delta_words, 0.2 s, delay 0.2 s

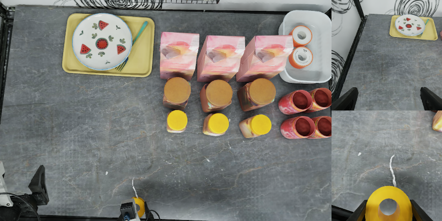R -77 789 -166, -15 74 65, 97 0 23, 58. L -325 617 -49, -7 62 78, 100 0 8, 90. Camera 865, 1 99 15, 100 -1 0

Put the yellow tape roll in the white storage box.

R right 10 up 8 near 4 tipaway 0 close 4 L right 0 tipaway 0 open 1
